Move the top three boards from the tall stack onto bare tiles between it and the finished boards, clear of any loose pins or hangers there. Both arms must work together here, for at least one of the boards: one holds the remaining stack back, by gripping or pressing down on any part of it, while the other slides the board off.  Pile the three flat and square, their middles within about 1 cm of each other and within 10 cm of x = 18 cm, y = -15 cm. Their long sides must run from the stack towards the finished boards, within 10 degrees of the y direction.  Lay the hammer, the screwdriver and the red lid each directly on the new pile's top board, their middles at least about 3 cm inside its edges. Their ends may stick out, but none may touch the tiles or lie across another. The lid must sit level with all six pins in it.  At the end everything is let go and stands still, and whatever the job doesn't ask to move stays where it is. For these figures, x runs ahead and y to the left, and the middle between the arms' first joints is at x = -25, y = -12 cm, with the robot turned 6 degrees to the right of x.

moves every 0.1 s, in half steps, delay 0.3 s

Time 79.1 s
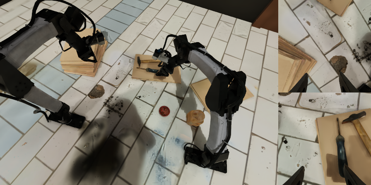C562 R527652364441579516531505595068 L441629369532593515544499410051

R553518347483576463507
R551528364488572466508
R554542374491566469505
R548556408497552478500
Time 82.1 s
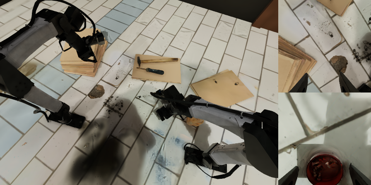C562 R536675313482595526581499558087 L441629370532593515544499410051

R503514497495500497488
R503510497496500499491
R501504498498500499488
R502500500498500500488
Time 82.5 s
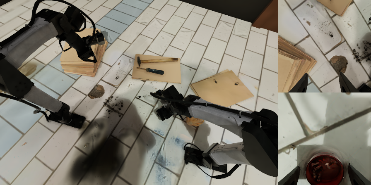C562 R536676313483595525581499558080 L441629370532593515544499410051

R502500500498500500488
R500500500500500500488
R500500498500500500488
R500500498500500500494
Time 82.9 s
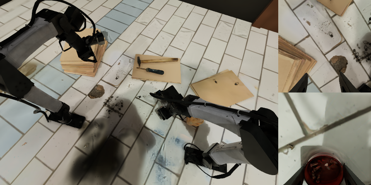C562 R536676313483596524581499558064 L441629370532593515544499410051

R500500500500500500494
R500476500500500500494
R500450500500500500504
R500408516
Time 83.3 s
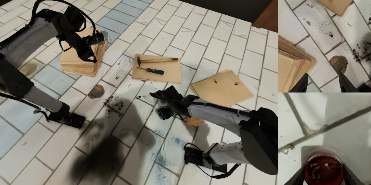C562 R536676313483596524581499558063 L441629370532593515544499410051

R494370543508500508500
R497376606517498512500
R510406644517496512500
R527450660512492507500
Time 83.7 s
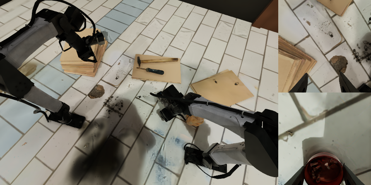C562 R539672309489598517581499558063 L441629370532593515544499410051

R533482654505486505500
R532486657505484505500
R530482659506482507500
R529478664508484506500
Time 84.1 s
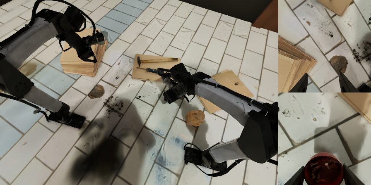C562 R545661334487597522584499555063 L441629370532593515544499410051

R531480663510484506500
R529492653510486506500
R527504644510486506500
R513530598508488506500
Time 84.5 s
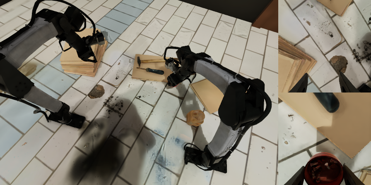C562 R552662357486597520582500557063 L441629370532593515544499410051

R502552559510490506500
R494550526507492504500
R492546510503494505500
R493538498497494505500
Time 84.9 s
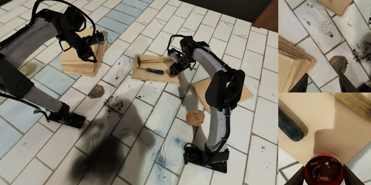C562 R557667377485597521580500560063 L441629370532593515544499410051

R493528496497496503500
R493514498
R494508501
R494508501
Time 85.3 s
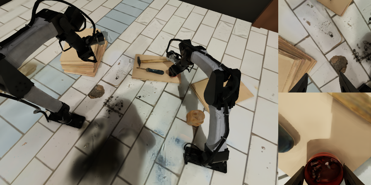C562 R557673379484596523579499561063 L441629370532593515544499410051

R494508501
R494508499499498504530
R495506497499498502530
R498502499499498502517
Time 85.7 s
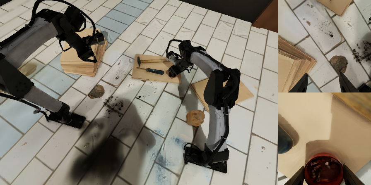C562 R557674379484596523579499561063 L441629370532593515544499410051

R500498500
R500462500
R500428500
R499374506
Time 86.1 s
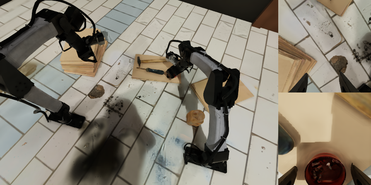C562 R556675379482596522578500562091 L441629370532593515544499410051

R497332521513502501500
R484346475522508505494
R469382423524514506494
R462416353516522508488
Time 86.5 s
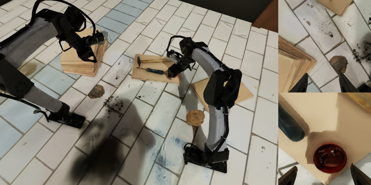C562 R557665375483597516578504562091 L441629370532593515544499410051

R449416331521526509488
R451426325523530509488
R460440329521534509488
R474454360518534506488
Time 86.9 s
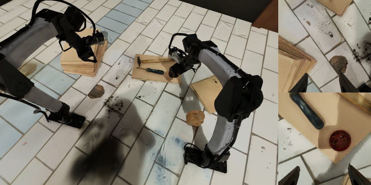C562 R552652361480595525581502559080 L441629370532593515544499410051

R486462390516532506488
R499470445513528503488
R509476479510522500492
R513480501508516498500
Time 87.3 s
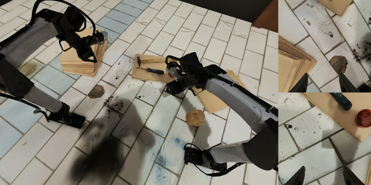C562 R543645333477591534585501553062 L441629370532593515544499410051

R511482502508512498500
R509480502508508498500
R509480502508506498500
R506480501508504500500
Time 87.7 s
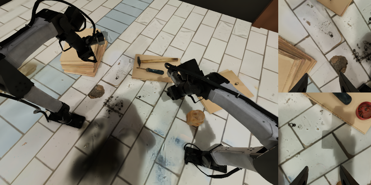C562 R542644328479591537589502546052 L441629370532593515544499410051

R504486501506504501500
R502494500
hold
hold
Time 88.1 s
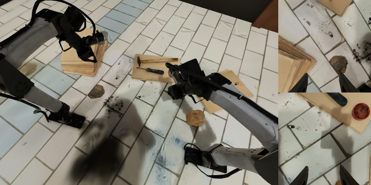C562 R543642328481589541590500543052 L441629370532593515544499410051

hold
hold
hold
hold
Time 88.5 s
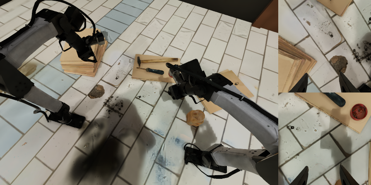C562 R543642328481589541590499543052 L441629370532593515544499410051

hold
hold
hold
hold
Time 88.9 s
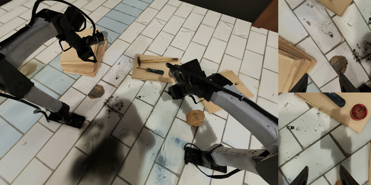C562 R543642328481589541590499543052 L441629370532593515544499410051

hold
hold
hold
hold
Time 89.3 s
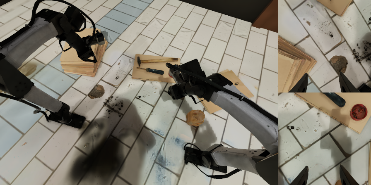C562 R543642328481589541590499543052 L441629369532593515544499410051

done
